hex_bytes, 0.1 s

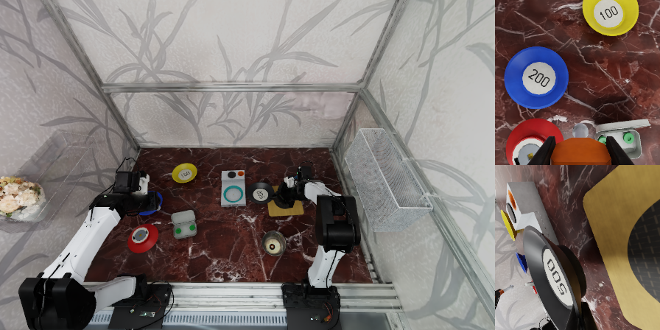R 106 838 484, -71 66 24, 58 74 -33, 4. L -384 741 408, 1 87 49, 99 -9 13, 44. Camera 905, -1 78 63, 100 1 0

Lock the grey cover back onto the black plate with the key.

8208747A580686285DFFF800800800800800800FFF
